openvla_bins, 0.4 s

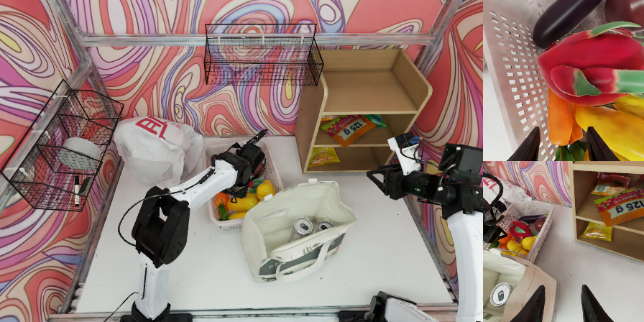R 351 30 703, -44 -21 87, 89 -25 39, 34. L -46 91 916, -23 26 94, 94 29 15, 45. Camera 872, -1 -65 -76

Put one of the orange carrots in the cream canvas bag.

129 125 127 131 130 128 97 129 132 132 125 113 124 126
